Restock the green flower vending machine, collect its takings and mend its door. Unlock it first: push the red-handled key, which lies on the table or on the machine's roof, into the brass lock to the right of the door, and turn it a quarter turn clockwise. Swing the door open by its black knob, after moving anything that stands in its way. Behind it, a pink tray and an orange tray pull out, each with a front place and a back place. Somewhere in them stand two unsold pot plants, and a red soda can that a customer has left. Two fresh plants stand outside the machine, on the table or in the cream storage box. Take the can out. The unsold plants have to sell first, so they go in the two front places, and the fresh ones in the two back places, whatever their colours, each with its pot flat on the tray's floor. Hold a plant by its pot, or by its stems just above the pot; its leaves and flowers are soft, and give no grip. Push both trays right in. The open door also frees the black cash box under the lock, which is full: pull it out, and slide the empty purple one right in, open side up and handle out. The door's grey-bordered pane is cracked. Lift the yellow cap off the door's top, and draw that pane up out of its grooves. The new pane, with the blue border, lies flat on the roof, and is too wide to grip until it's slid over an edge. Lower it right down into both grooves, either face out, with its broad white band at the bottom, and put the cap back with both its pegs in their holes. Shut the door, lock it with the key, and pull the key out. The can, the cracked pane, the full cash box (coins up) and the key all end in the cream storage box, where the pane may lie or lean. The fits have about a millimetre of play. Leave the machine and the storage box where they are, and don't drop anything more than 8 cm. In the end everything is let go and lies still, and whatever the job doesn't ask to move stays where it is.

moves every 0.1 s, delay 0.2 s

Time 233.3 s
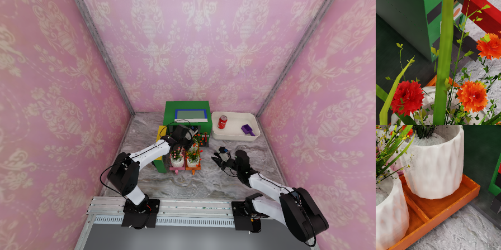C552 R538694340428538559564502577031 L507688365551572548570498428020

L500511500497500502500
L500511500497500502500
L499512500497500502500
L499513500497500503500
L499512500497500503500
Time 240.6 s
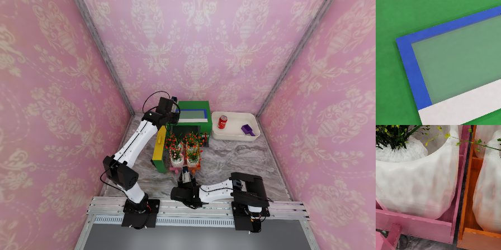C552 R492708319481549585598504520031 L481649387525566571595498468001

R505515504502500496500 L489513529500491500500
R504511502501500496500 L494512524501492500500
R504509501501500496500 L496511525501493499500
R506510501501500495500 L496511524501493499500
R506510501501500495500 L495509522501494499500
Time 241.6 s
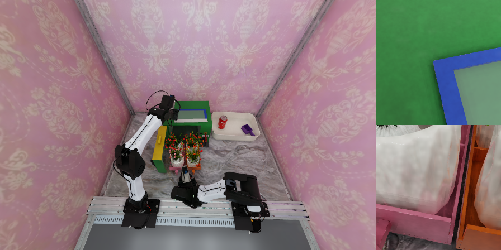C552 R492713321482549586598501520031 L476657402515568572598499481000

R503499501 L497506515501496500500
R502499501 L497504512501496499500
L497502510501497499500
L497501509501497499500
L497502509
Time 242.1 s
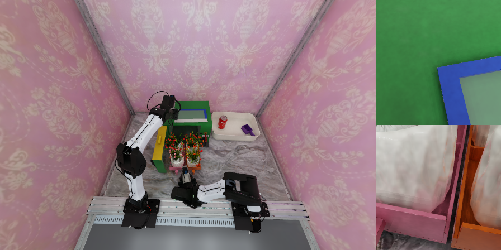C552 R493714321483548586598499519031 L476659404513567573599499483000

L498502508
L498502507
L499502505
L499501503
hold
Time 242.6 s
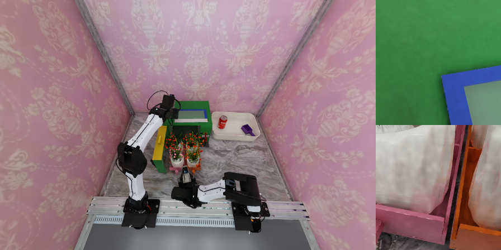C552 R493713321484548586598499519031 L476659405512567573599498485000

hold
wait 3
R499500507 L500505499
R499501515 L500509499
R498502522 L500513499
R497503523 L499518498
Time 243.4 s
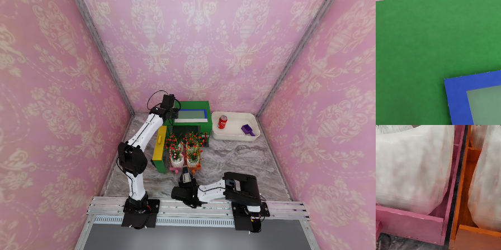C552 R493713322484548586598499519031 L476659406512566574599498486000

R495504525498497501500 L499518497
R494504530498497501500 L499516497
R495503539498498501500 L499510497
R495502546 L499509494
R493499535 L498509491497501501500
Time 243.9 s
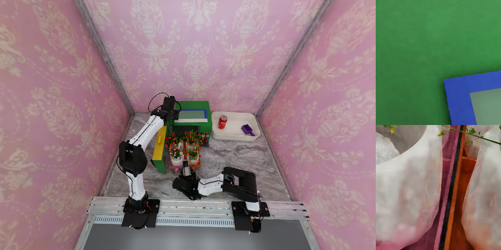C552 R494714332486548587598498517031 L476664408512565575599498486000

R490495536500499503500 L503509491496501501500
R488494538500498504500 L508509490496501502500
R488494532500498504500 L508509490496501502500
R489492538501500505500 L510509491496500502500
R489492541501501505500 L515509492496501501500
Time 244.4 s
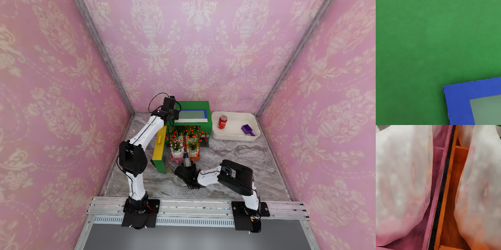C552 R496716344489550586599495516031 L476664408512564576599498486000

R489492533501500505500 L514509492496501501500
R490491538501503505500 L520509493496501501500
R490491540501505505500 L528509494496502501500
R490492534501505504500 L527509494496502500500
R492491539502507505500 L532510493496503500500
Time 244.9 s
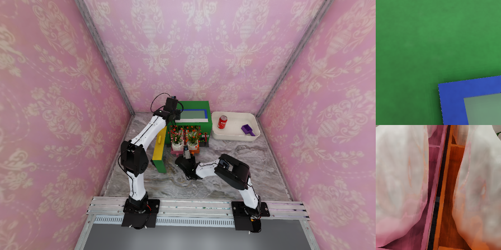C552 R496717357492550586599496512031 L478664408510564576599499489000

R494491538501508504500 L531509492496502500500
R494491534501507504500 L527509493496502501500
R497491532502506505500 L529510492496502501500
R498491528502505505500 L528510492496502501500
R498491524502504504500 L524509492496502501500
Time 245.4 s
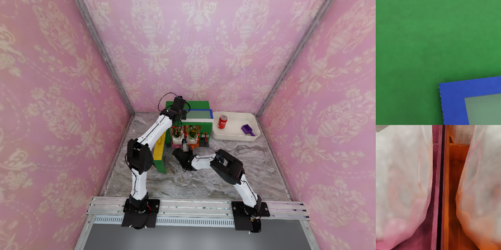C552 R494717370499550586600495504031 L488664408510564576599499488000

R498491524502503504500 L522510492496502500500
R498491522502502504500 L520510491495502501500
R498492520502501504500 L518510492496502501500
R498492518502501505500 L516510492496502501500
R498492518502501504500 L515510491496502501500
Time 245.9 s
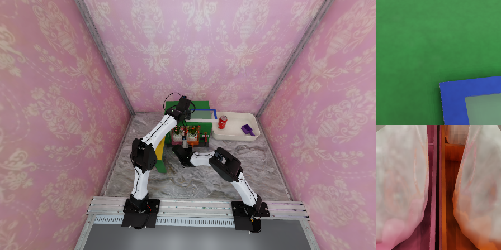C552 R494717376502550586600496500031 L494664408510564576599499488000

R498491518502501504500 L516510492496502501500
R498492520502500504500 L517510492496503501500
R498492520502500504500 L519510492496503501500
R498492517502500504500 L516510491496503501500
R498492515502500504500 L513510491496503501500
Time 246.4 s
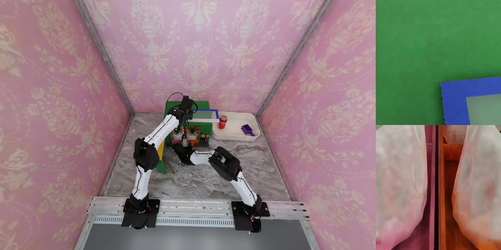C552 R494717379503550586600496499031 L497664409509564576599499489000

R498492513502500504500 L509510491496503501500
R498492512502500504500 L508510491496503501500
R497492512502500504500 L509510491496503501500
R498492512502500504500 L509510491496503501500
R497492511502500504500 L508510492496502501500
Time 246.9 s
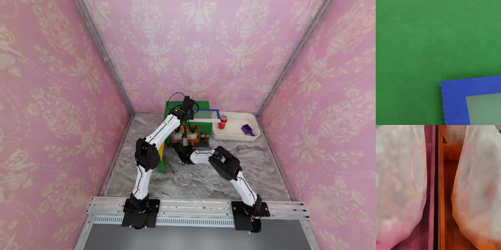C552 R494717381503550586600496499031 L499664408510564576599499488000

R497492507502500504500 L507509493496502501500
R497492504502500503500 L504509494496502501500
R497493503502500503500 L502509496496502501500
R497493503502500503500 L501509497497501501500
R497493503502500503500 L501509497497501501500
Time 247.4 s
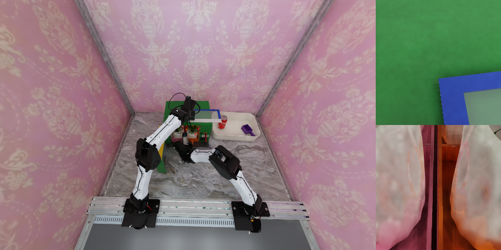C552 R494717383502551586600497499031 L501664407510564576599499488000

R497493503502500503500 L501508497497501501500
R497493503502500503500 L501508497497501501500
R497493503502500503500 L501508497497501501500
R497493503502500503500 L501508498
R497493503502500503500 L501507498
R497493503502500503500 L501507499
R498489489502500503500 L497501499
R498485474502500503500 L493496499
R499482460502500503500 L490491500
R511478454 L480481500
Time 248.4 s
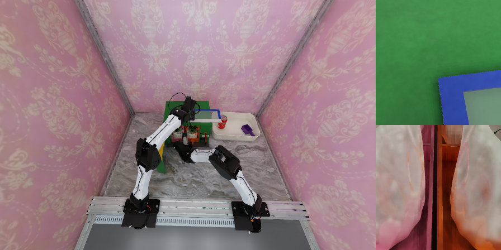C552 R495717383502550586600497499031 L501664407510565575599499487000

R518475452499500501500 L470471502
R527477457 L464462503
R534480463497501499500 L454458502506498500509
R538486465496500498500 L449454500510499499509
R541490467495499497500 L447451494512500499507
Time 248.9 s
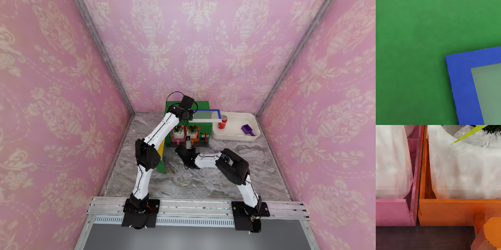C552 R500710371501549587600501498031 L497663404513573567599498483001

R531495472495499497500 L456448495514500499500
R530496474494499497506 L458447496516500498511
R532498474493498497506 L459450494518502497511
R540500469492497496500 L454453489519503497507
R532501473493497496500 L460448496520501497500
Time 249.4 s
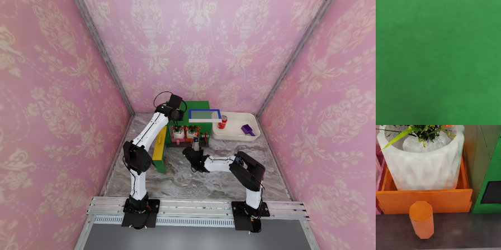C552 R510704365502549587600503497032 L484662400513576564598498482012

R527505481493497496500 L459445498522501497511
R524511488493496496500 L461448498522503497511
R530516491492496495500 L455455491520504498506
R523512490493496496500 L461452496520502499500
R513510495495495497500 L462450495522503499511
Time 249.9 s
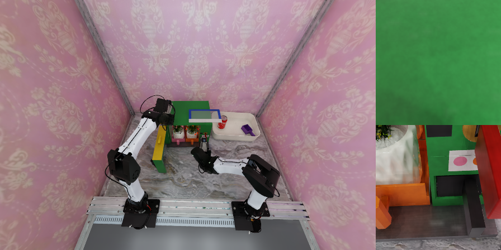C552 R522701362503551586600503495036 L471662392519575563597495476029

R505511499496494498500 L463453492522504499511
R506515503496494498500 L459458485521505499506
R506517500495495497500 L463456492521503500500
R502521497494495496500 L467458490522504501507
R498523495494494495500 L469463486521506501507
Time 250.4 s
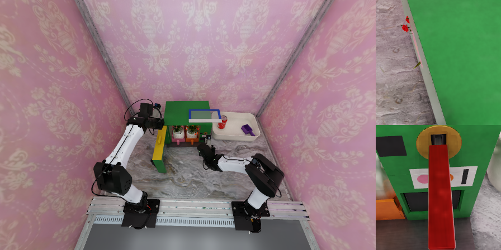C552 R530701367503552586600504494036 L455661384525572564596492472039

R497521497494495495500 L465469478520507501505
R497517497495495496500 L469466485520505502500
R496513498495496497500 L475468483521506503500
R494512500496496498500 L479474480521508503500
R494513501495496498500 L477481473520509503500
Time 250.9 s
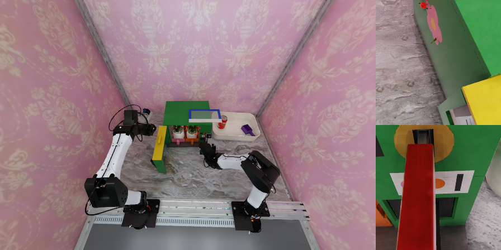C552 R532705370504553585600502495036 L445662375532569565594488467047

R495514498495496497500 L478476481520506504500
R495514497495495497500 L483477481521508505500
R494514498495495497500 L485482477520509505500
R494514501495495498500 L483489470519509505500
R494514498495496498500 L485486478518507506500
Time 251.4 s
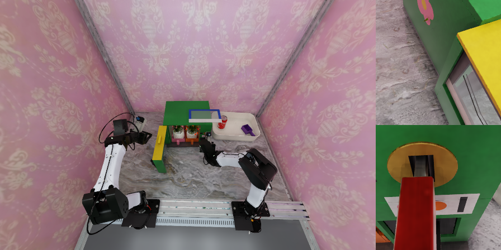C552 R532706375504553585600502495036 L439664365541564565590486458047

R494513493495496498500 L488488476517509506500
R493512489495496498500 L488492473517510506500
R493511488495495497500 L485498466516510506500
R494511488495496497500 L490495474515508507500
R496511489495496497500 L495497474515511507500
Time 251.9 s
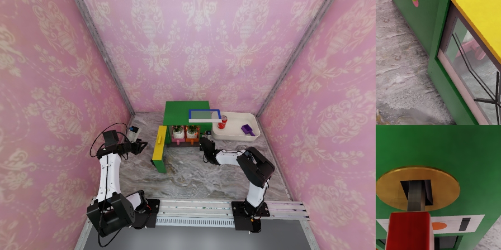C552 R532707378503553585600502495036 L433669352549557565585484449047

R498511490496497497500 L496502471515512507500
R498509492497498498500 L494508466514512507500
R500507494497499498500 L500514466513513507500
R502506495 L507516470512515508500
R503505497 L510516474512515508500
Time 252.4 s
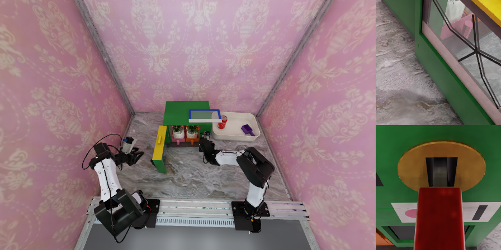C552 R530708377501555584600501498036 L431674341556552564580485442047

R503503498 L507509483511511509500
R501501499 L506507488511509509500
L505506492510507509500
L504507493509506508500
L503506494508505507500
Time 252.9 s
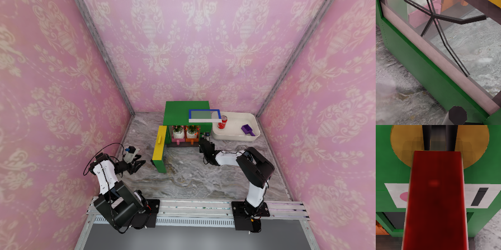C552 R531710375502557582600499498036 L434681331567549557569488429047

L502505496507504507500
L501504496507503507500
L501504497506503507500
L500505497506503506500
L500504497506503506500
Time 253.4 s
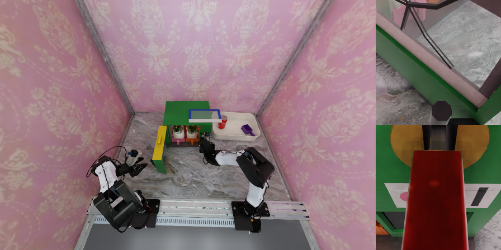C552 R531710375502557582600499498036 L437684329569548554565489425047

L499503498506502506500
L498500499506501507500
L497499500506500507500
L497498500505500506500
L497498500506500506500
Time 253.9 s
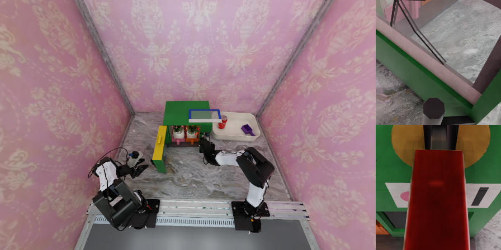C552 R531710375502557582600499498036 L438686328571547552563490423047

L497498501506500507500
L497498501505500506500
L497499501504500505500
L497500501502500503500
L497501501
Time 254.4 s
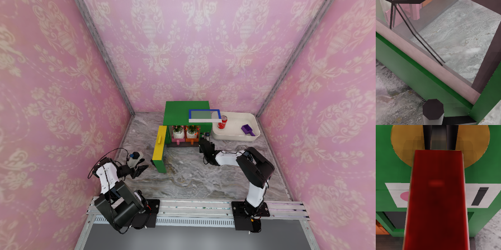C552 R531710375502557582600499498036 L438686327570548553563495422047

L498501501
hold
hold
hold
hold
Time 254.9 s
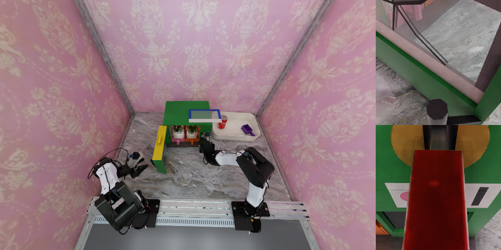C552 R531710375502557582600499498036 L438686328569548554562498422047

R500499501501500500464
R500499501501500500464
R500499501501500500485
R501499501501500500489
R501499501501500500489
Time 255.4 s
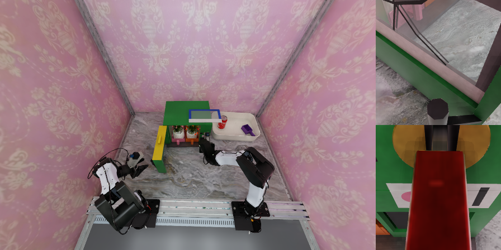C552 R531710375502557582600499498012 L438686328569548554563498422047

R501499501501500500489
R501499491
R501499481
R502499468
R503498459
R504498454
R503497453
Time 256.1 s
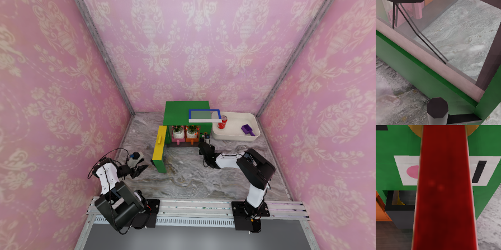C552 R530710372502555583600499498012 L438686328569549554563498422047

R503497465
R503496465
R503495462
R505492469500502502490
R507488470502504503490
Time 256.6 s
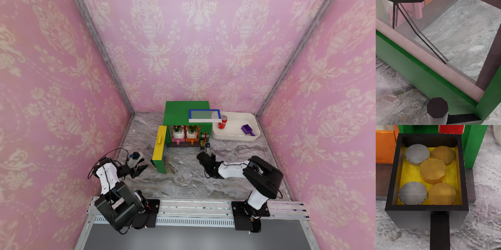C552 R530711356501557582600498500012 L438686328569549554563498422047

R508487469503506503490
R511489474503506501490
R510491484503505501490
R512492498503506501490
R532480498503506500490
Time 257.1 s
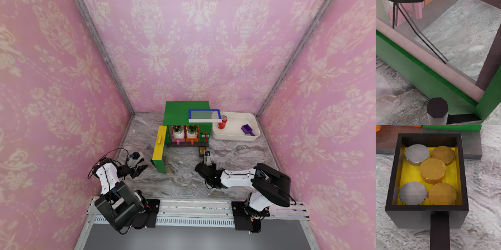C552 R527710340497558581600499504012 L438686328569549554563498422047

R548466493503505500490
R562453493503505500490
R563449496503503500490
R560453500500501496490
R558460502497499493490
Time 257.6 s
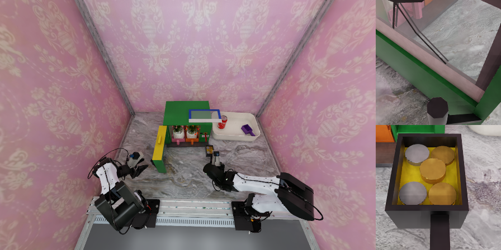C552 R538702337499556583600503500012 L438686328569549554563497422047

R554463505495497492490
R548458508494495493490
R537461514495494496490
R527467517495492498490
R521475519494491499490
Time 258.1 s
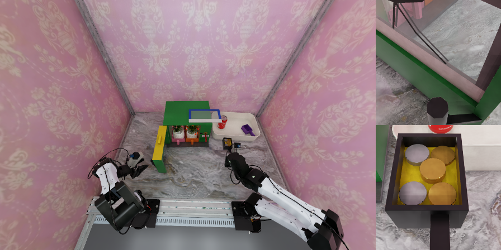C552 R566681341507555583599501490012 L438686328569549554563497422047

R508483513495490500490
R506483519496491501490
R507482525497492502490
R514480534497494503490
R510479527500495503490
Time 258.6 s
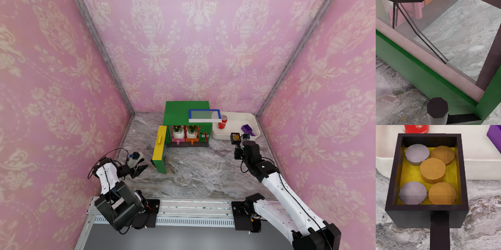C552 R576677346509562578600498490012 L438686328569549554563497422047

R507478528501494503490
R509479530500495503490
R514479538499496503490
R512480530500497503490
R509482530501496503490
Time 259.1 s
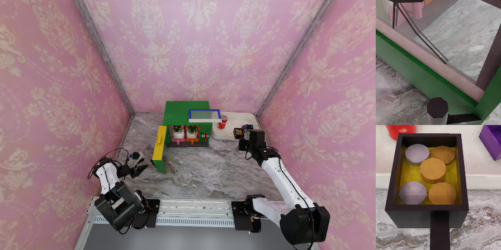C552 R586675358509570571599498490012 L438686328569549554563497422047

R507483532500496503490
R512482540500497503490
R509484531501497502490
R507485531501497502490
R505487534501497502490
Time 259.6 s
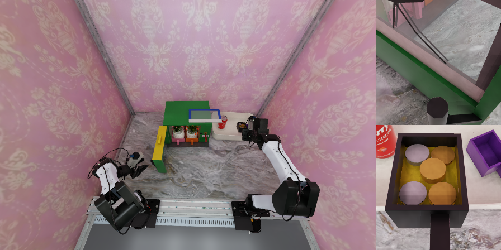C552 R593674372509575566599498488012 L438686328569549554563497422047

R507487543501497503490
R505488534502498503490
R503490532503497503490
R500490535503497502490
R501490545504497502490
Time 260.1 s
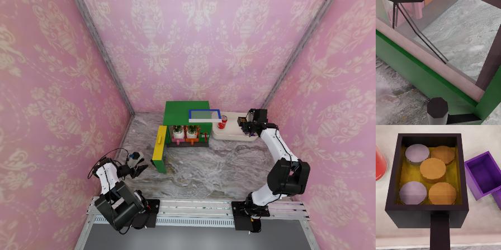C552 R598675384510577563599498487012 L438686328569549554563497422047

R501490536504498502490
R500492534504498502490
R500491536504498502490
R500490546505498502490
R499491535505498502490
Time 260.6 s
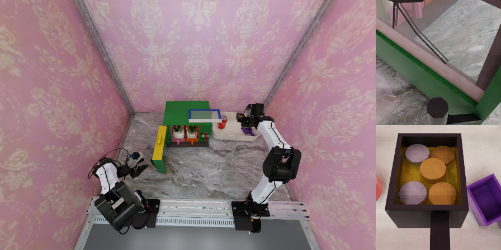C552 R599677398509578562599498488012 L438686328569549554563497422047

R498503528503498503490
R498512524503498503490
R498509524504498502490
R497515518505497502490
R496515514506497502490
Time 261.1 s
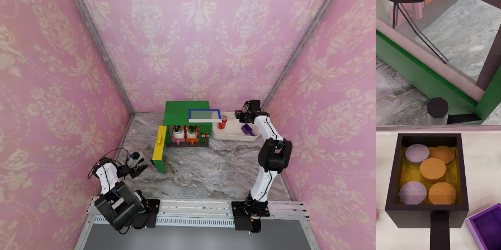C552 R601683409509578561599498488012 L438686328569549554563497422047

R496518512508498502490
R496525510507498502490
R496530510506498502490
R497528511507498502490
R497516512507498502490
